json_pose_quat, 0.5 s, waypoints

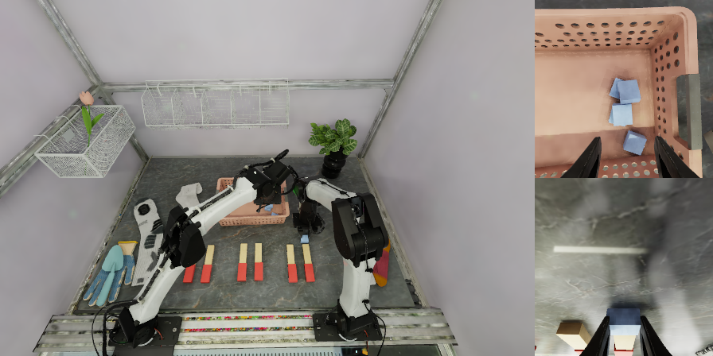R 293 -212 22, -28 2 -96, 0 -100 -2, 28. L 417 -76 97, 42 -10 -90, -3 -100 9, 50. Camera -50 -63 790, 64 -1 -77, -2 -100 0
{"right": {"position": [0.293, -0.212, 0.022], "rotation": [0.008, -0.990, -0.001, 0.140], "gripper": 0.028}, "left": {"position": [0.417, -0.076, 0.097], "rotation": [0.048, 0.976, -0.005, 0.214], "gripper": 0.050}}

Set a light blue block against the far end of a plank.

{"right": {"position": [0.293, -0.212, 0.024], "rotation": [0.008, -0.990, -0.002, 0.138], "gripper": 0.000}, "left": {"position": [0.421, -0.075, 0.090], "rotation": [0.036, 0.975, 0.003, 0.219]}}
